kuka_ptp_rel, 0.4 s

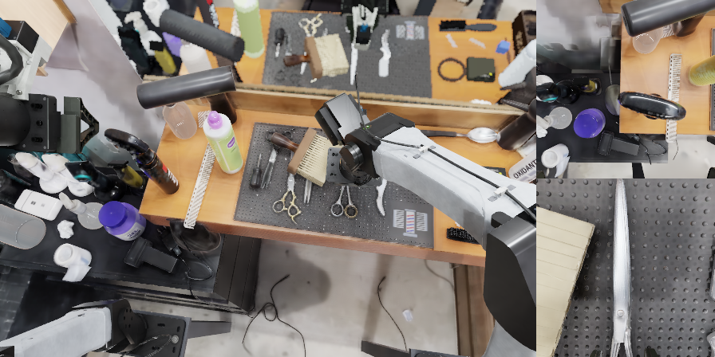R joints 36 117 84 -47 9 36, 356 -80 49, 25 -2 -97, -1 -100 2, 25. L joints 13 76 98 -84 5 11, 270 355 323, 49 2 -87, 1 -100 -1, 92. Camera 55 5 714, 38 12 -92, 13 -99 -7

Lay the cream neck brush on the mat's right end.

R: PTP_REL {A1 1.29, A2 3.63, A3 7.91, A4 -1.31, A5 -1.97, A6 -14.24}
R: GRIP(26.0)
